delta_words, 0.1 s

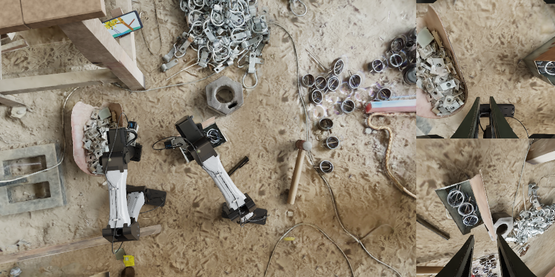R -53 1217 96, -11 95 28, -24 -30 92, 39. L -300 1272 44, 4 98 20, 98 0 -18, 18. Camera 1444, 0 100 6, 100 0 0

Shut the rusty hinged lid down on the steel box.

R left 5 down 18 away 23 tipnear 1 ccw 13 tipright 5 open 1 L right 0 tipaway 0 open 1
